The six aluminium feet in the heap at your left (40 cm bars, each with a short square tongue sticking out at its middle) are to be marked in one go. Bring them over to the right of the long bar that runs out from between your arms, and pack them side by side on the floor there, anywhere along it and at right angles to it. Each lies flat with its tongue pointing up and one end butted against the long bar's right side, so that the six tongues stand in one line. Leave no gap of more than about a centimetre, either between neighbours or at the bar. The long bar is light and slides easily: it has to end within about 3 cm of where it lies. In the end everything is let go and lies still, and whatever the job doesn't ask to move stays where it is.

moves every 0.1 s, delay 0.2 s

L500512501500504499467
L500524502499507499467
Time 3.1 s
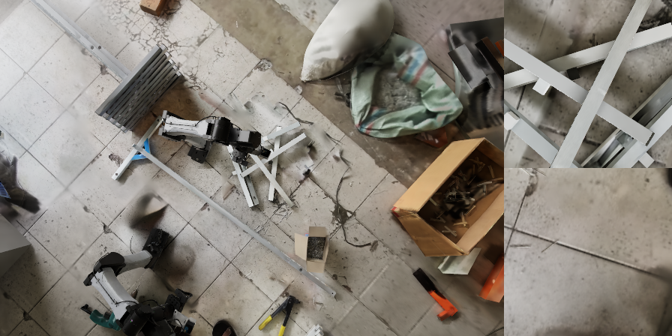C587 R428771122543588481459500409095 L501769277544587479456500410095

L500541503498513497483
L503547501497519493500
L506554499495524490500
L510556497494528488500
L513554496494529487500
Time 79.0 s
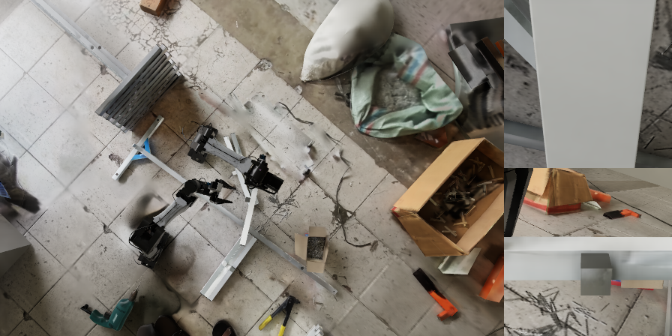C587 R476799231597500475476474407059 L501803244493597476597501474024

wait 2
R509498498
R516496495500499499500
R527494492
R536490490
R539487491
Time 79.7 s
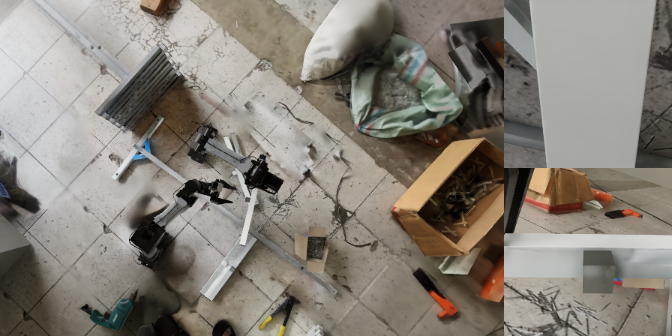C587 R479800229597501475476472407059 L501803244493597476597501474024

R537488495
R529492499
R523496500
R515497501
R510495502
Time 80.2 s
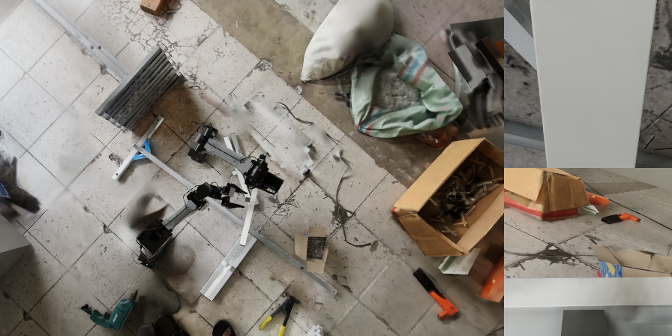C587 R490798226597500475476474407059 L501803243493597476597501474025

R507494502
R505493501
R505493501
R505493500
R504494500
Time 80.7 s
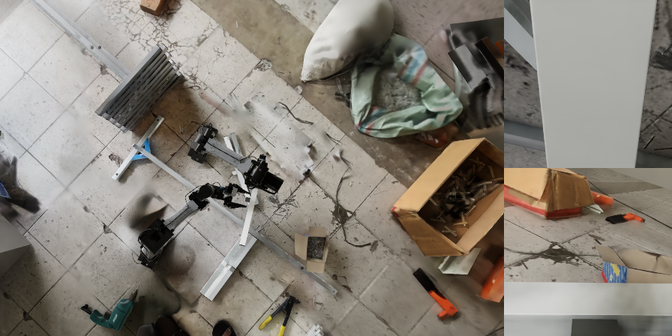C587 R491799226597500476477473406059 L501803243493597476597501474025

R503497499
hold
hold
hold
hold
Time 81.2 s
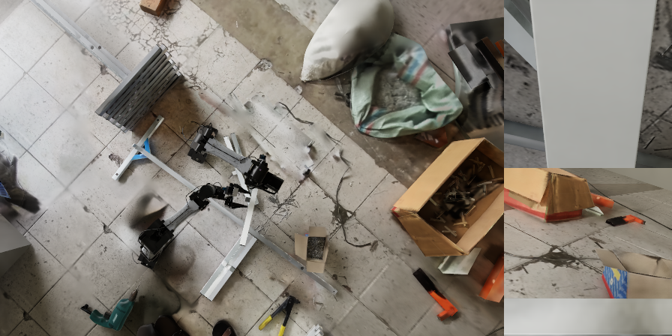C587 R492797226597500476477474406059 L501804243493597476597501474025

hold
R500499500500500499460
R500499500500500499460
R500499500500500499460
R500499500501500499479
R500498500501499499483
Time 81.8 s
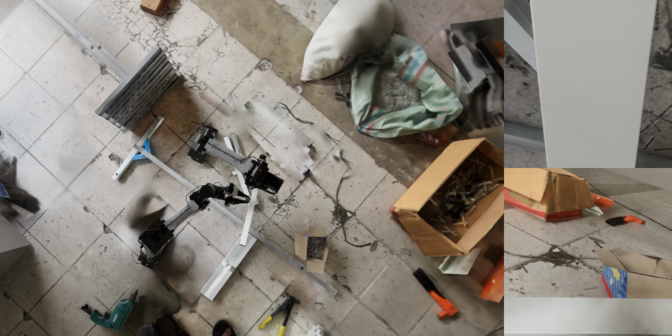C587 R492798226597500476477473407017 L501804243493597476597501474025

R499498500501499499483
R499498500501499499483
R500498500
R499499500 L499500500500500500528
L499500500500500500528
R499499501 L499500500500500501524
hold
R497506495500502502490 L500494503500502500500
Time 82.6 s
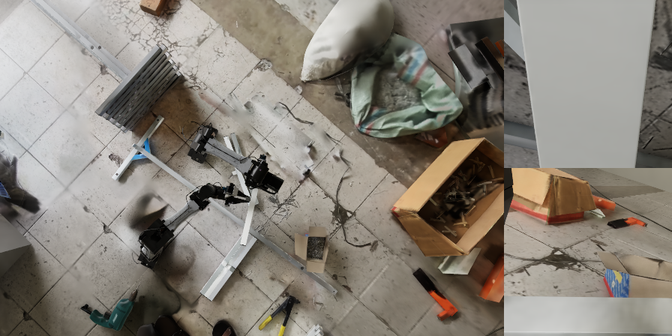C587 R493797227597499477478474406017 L501803243493597476597500474051

R496511492500502503490 L501487506501503500500
R492513485501504507490 L503484511501509500500
R488512480503505510490 L502486516503514501500
R484506473505507513490 L503495522504521501500
R480495468507510514490 L504502525505527500500
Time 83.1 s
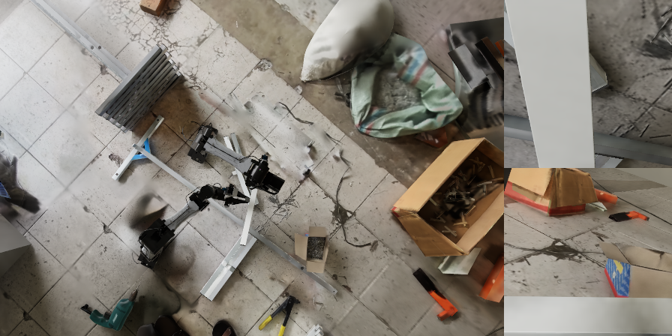C587 R491804225597505477479471407017 L503798243495597474595497468051

R478489465508511515490 L506507525505533498500
R476493462507512516490 L509509525505536496500
R474500460506513519490 L511511526506539494511
R472504459506513521490 L512511528506540493511
R470502458507513522490 L511511530507541494506
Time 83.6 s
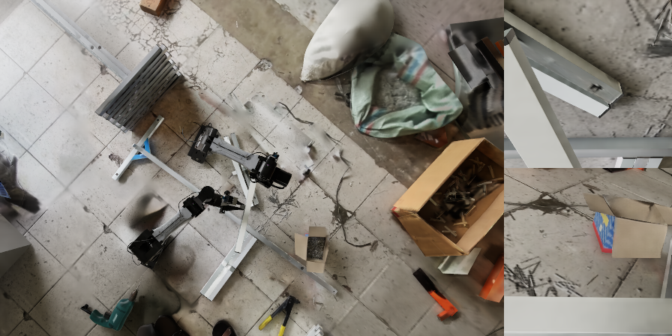C587 R484803215592525471477475406017 L507800250490597480578495437056

R467499456509513523490 L510511531507541494500
R461498450512515526490 L507510532507541495500
R456499445514516529490 L505511533508542496500
R448501438516517533490 L501512534508542498500
R441503433518518536490 L498514535508542500500
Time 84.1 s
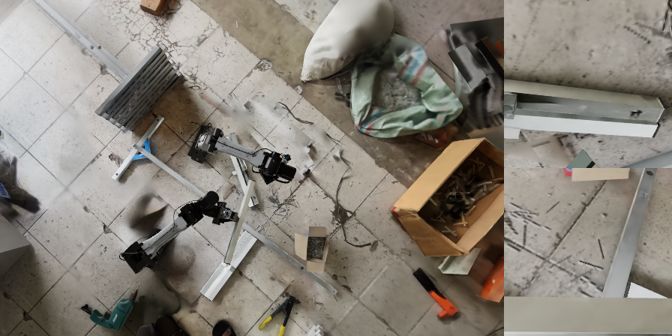C587 R475806200576554464470480407017 L512803259492599488540493409062

R436504432521518538490 L497515536508542501500
R432504433524518539490 L498513535507542500500
R431504437527517538490 L500512534505542499500
R430503442529516537490 L503510532504541497500
R438506452527512533490 L507508531502541495500
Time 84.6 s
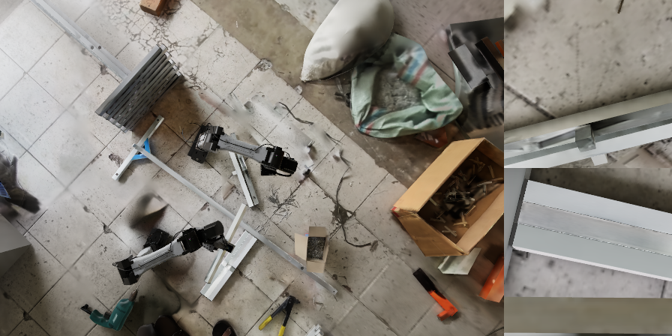C587 R459809172536589471452491413017 L512808269488599499493498400062

R445508461526508529490 L509506529501541493500
R463517476520502521490 L510503528500541492500
R479526485514499516490 L510502527499540492500
R493537493508496512490 L511502526499540492500
R500544493505496509490 L511503525498539493500
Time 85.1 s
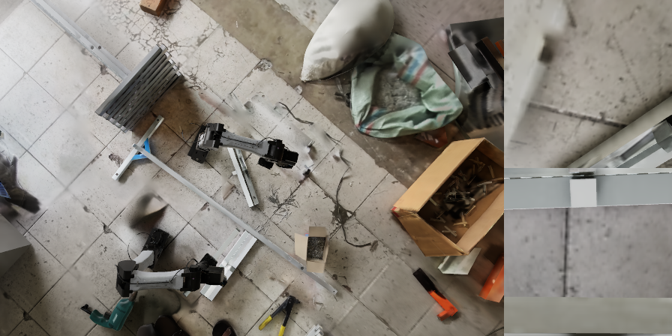C587 R446814152507600495437501422017 L515812278492600502449497414062

R505543491502496506490 L509503523498536494500
R508539488501497503490 L509502521498534494500
R507530490500498502490 L506501517499528494500
R504524493500498503490 L505499513499523495500
R499512496500498503490 L502497509500515496500
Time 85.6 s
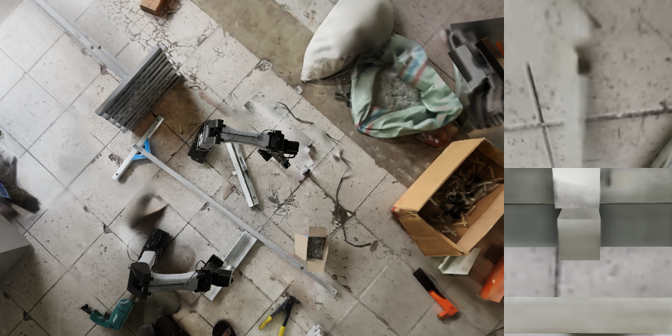C587 R451833148503600500439502420017 L519816286497600501418498443062

R494506499500498504490 L501496506500509496500
R490501500500499505490 L500496505500505497500
R488500500500499506490 L499496504500503497500
R487500500500499506490 L499495504500502497500
R486500500500499506490 L498495504
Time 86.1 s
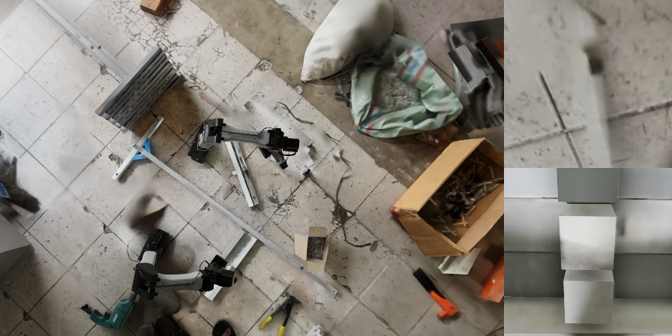C587 R453835147505600500440503420017 L520816287498600500412498452062

R487500500500500506490 L499495504
R489500500500500505490 L500497503
R491500500499500504490
R495500499
R498500499
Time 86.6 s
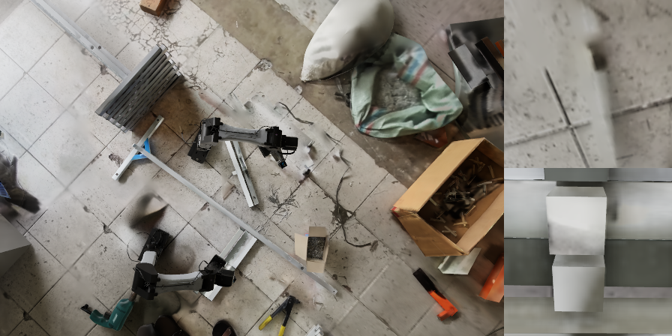C587 R451835147501600501441501420017 L519814288501600500412501453062

hold
hold
hold
hold
hold
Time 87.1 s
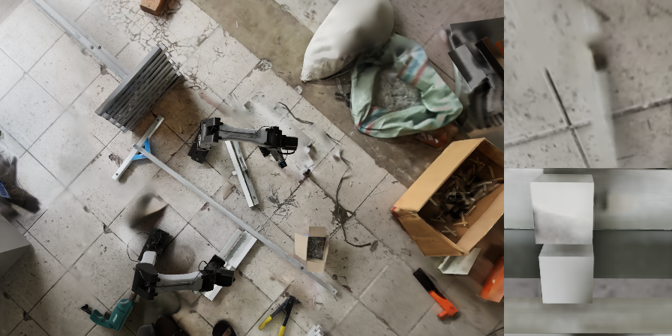C587 R450835147500600500441500420017 L519814288501600500412501453062

hold
R504501500
R506503500
R510505500
R514505500
R517504500
R517504500500500496490
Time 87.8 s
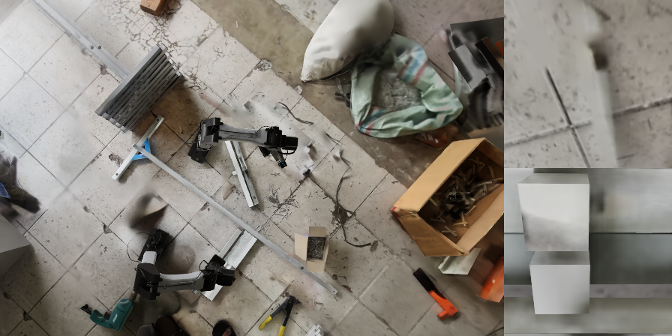C587 R450837147497600500441498420017 L519814288501600500412501453062

R514504501500500496490
R512504501500500496490
R510503501500500497490
R509503502
R507503502
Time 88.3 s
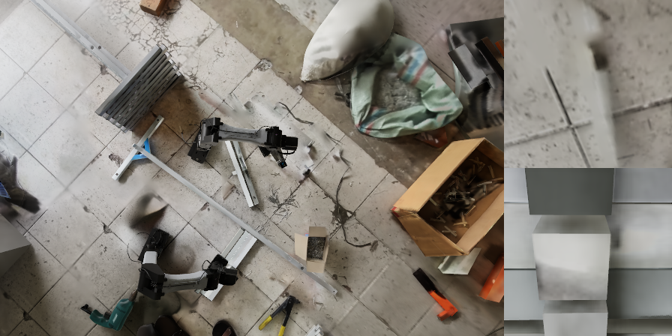C587 R453839146498600500441499420017 L519814288501600500412501453062

R506502502
R505501502
R505501502
R505501501
R505501502
R504501501
R504501501
R503500500
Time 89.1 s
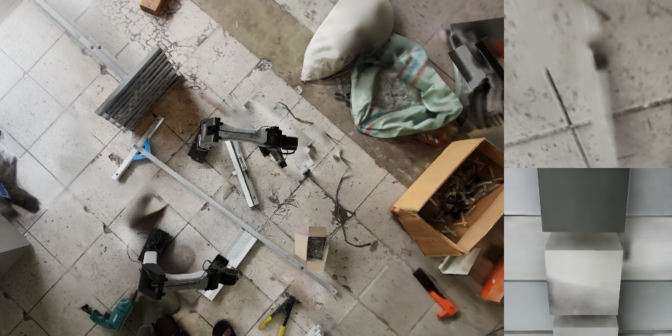C587 R454840147499600500440500420017 L519814288501600500412501453062

R502500500
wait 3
R501498499
R500497499
R500496499499500500514
R501495499499500499513
R501494499499500499512
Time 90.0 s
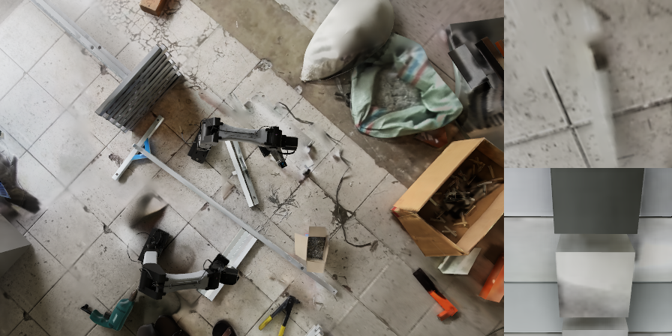C587 R455840147500600500440500420023 L519814288501600500412501453062

R500494500
R499484501
R499474502
R499463509501498499531
R497456515500497499531
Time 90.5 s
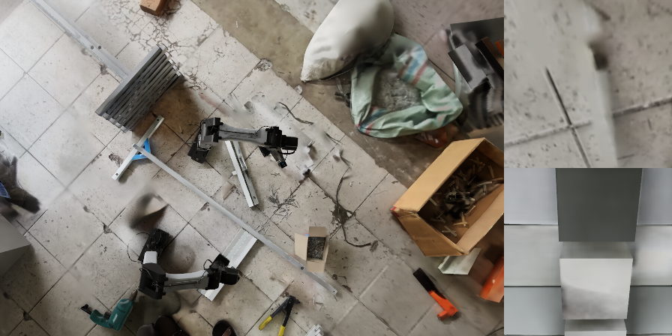C587 R456837147501600498441499419036 L519814288501600500412501453062

R498460536499492496516
R499466552497489493500
R501477569496485490500
R503485575495484488500
R506492576495484486500
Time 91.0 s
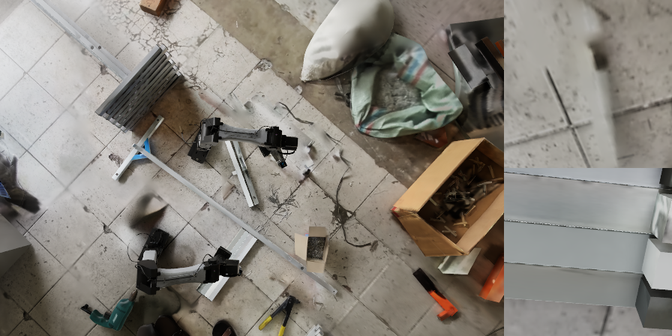C587 R459827166509599495456499410059 L519814288501600500412501453062

R509493574496485485500
R514493573497485483500
R516494574498485483500
R520495576499485482500
R523496578500484482500
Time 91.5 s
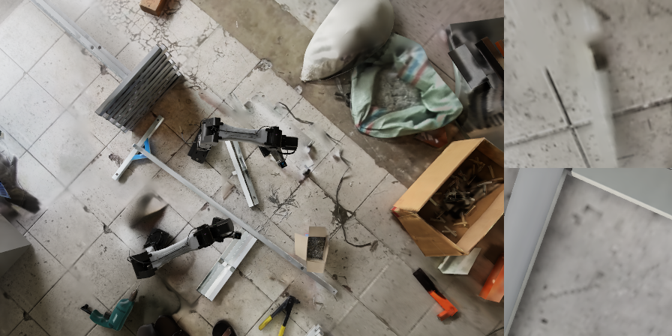C587 R460827197525597493481498402059 L519815288501600500412501453062

R523495578501484482500
R524494579501484481500
R524493580502483481500
R524493580503481481500
R523492578504481482500
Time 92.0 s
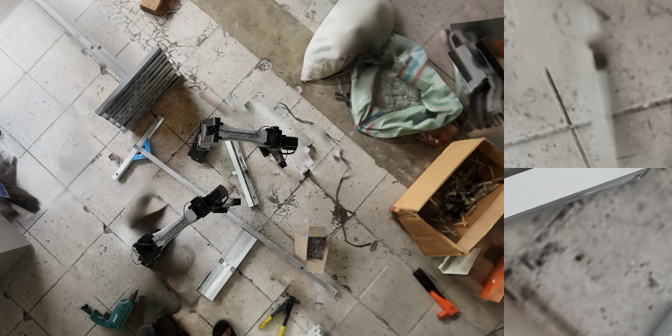C587 R466828230544590502506499400059 L519815288501600500412501453062

R523492575504482483500
R520491562504485485500
R517491549504487488500
R512491527503492492500
R511491513502496494500
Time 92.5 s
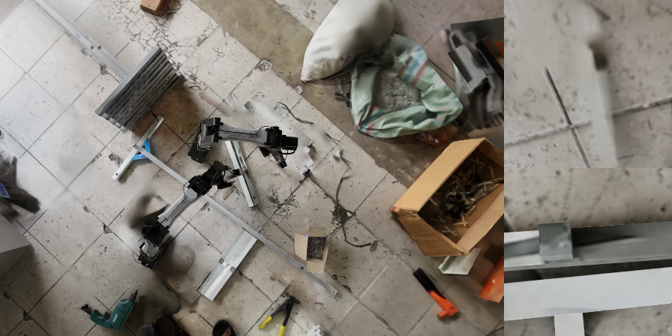C587 R472829258557581516528499404059 L519815288501600500412501453062

R508492505502498496500
R507493503502499497500
R506494503502499497500
R506494502502500498500
R505495502
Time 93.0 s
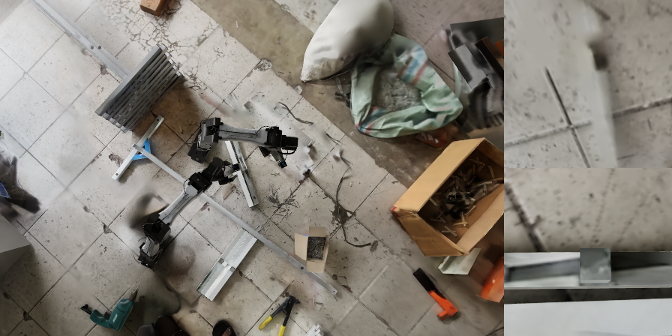C587 R473828261559579519532499405059 L519815288501600500412501453062

R504496501
R503497500
hold
hold
hold
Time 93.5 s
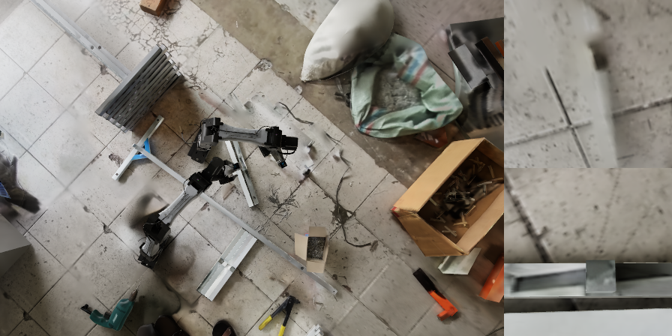C587 R474827262560577520532500405059 L519815288501600500412501453062

R505504500
R510509500
R516515500
R521521499
R521524501
R520524504
R516521507
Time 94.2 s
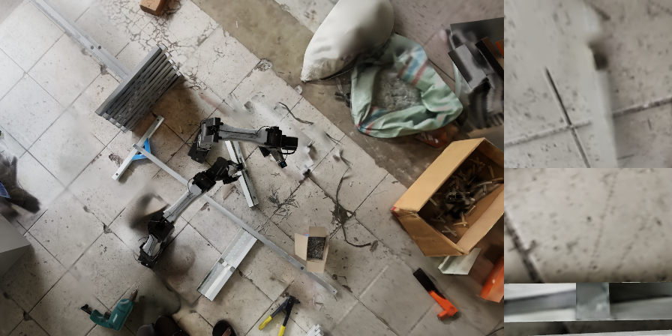C587 R481833262561577518530498405059 L519815288501600500412501453062

R514519508501497501500
R510515507502497501500
R508512506
R504507504
R502503504
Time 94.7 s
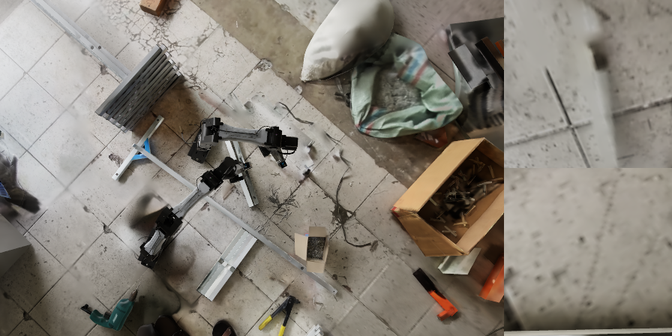C587 R486840263561577518531498405059 L519815288501600500412501453062

R500502503
R500502503
R500502503
R500502502
R499503501
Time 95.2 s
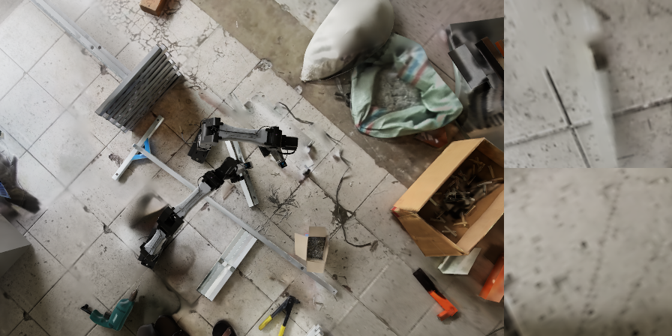C587 R487840264561577520532499405059 L519815288501600500412501453062

R499503500
R499502500
R499502499
hold
hold
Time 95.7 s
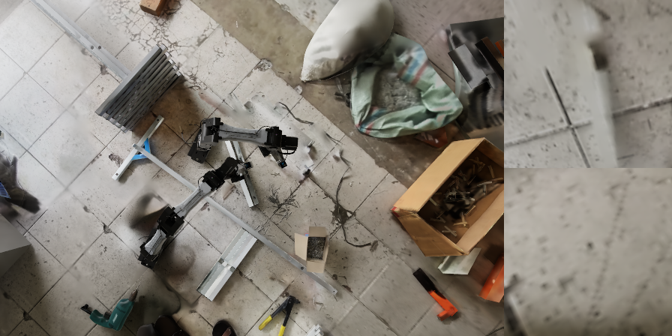C587 R487840264560577521533500405059 L519815288501600500412501453062

hold
R499501499499501500460
R499501499499501500460
R499501499499501500460
R500501499499501500479
R499501498499501500483
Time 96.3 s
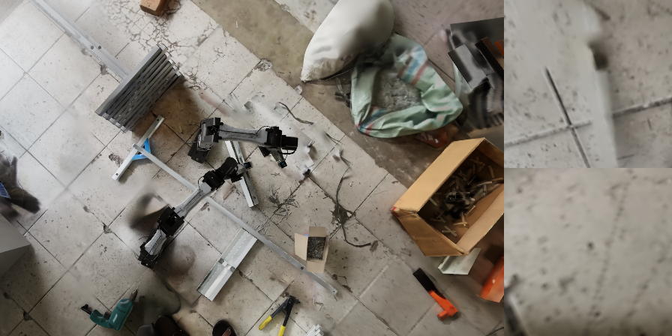C587 R487840264560577521533500405017 L519815288501600500412501453062

R500500498499501500483
R500501498499500500483
R500501498
R500493498
R499485499
R500473499
R500461499
R501451499
R499446499
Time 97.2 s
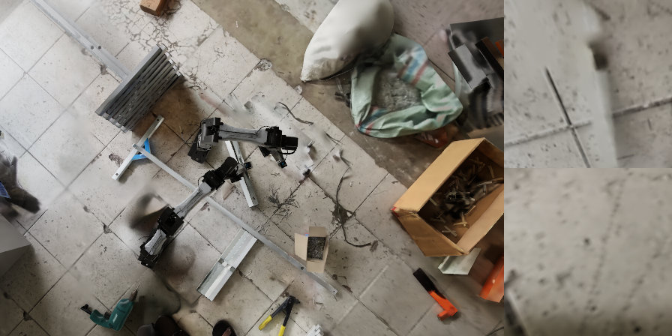C587 R486838264559579519532499405017 L519815288501600500412501453062

R494447492501501498490
R490447487502502497490
R484449471503506497490
R480451460504509496490
R476457446505514495490
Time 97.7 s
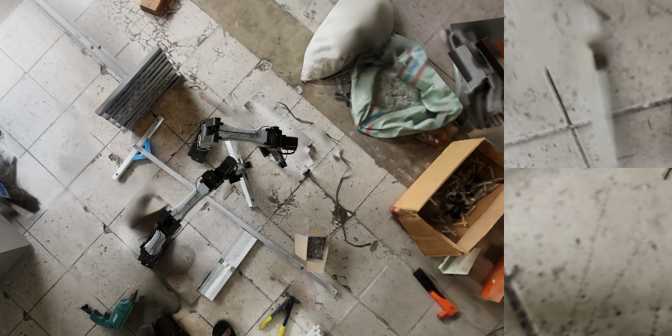C587 R483830260557581515531496405017 L519815288501600500412501453062

R478461440507517493490
R479466432507520492490
R480467429508522491490
R479469429508523490490
R478470430507523490490
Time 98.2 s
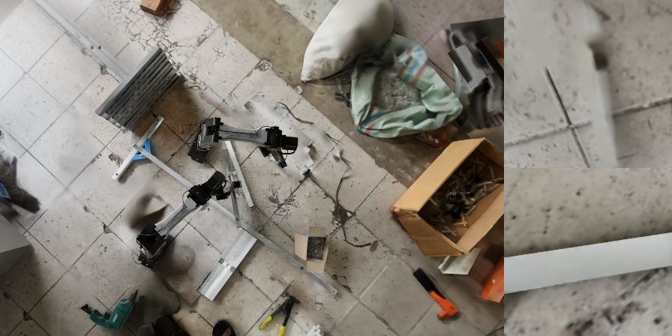C587 R468826231557582500511493401017 L519815288501600500412501453062

R477473429507523490490
R476476428506523491490
R474479425505523492490 L491502497
R473481425504523492490 L482505494500501500500
R471484424503522493490 L470507489500503500500
